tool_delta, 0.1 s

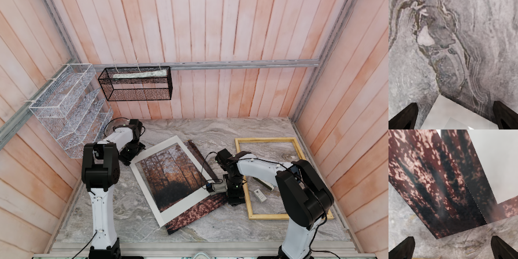R 139 810 383, 1 100 -1, -6 1 100, 87. L -355 816 597, -32 94 14, 45 2 89, 88. Camera 828, -2 72 70, 100 3 0

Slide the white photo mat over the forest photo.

R511506514501501501501 L482496512502487501501
